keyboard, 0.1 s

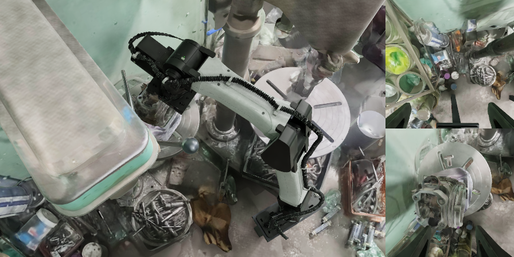R -61 742 419, -17 95 27, 82 28 -49, 56. L -433 663 82, -22 89 40, 87 -1 50, 94. Camera 947, 0 91 41, 100 0 0

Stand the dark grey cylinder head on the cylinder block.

R> d6 r5 i1 j1
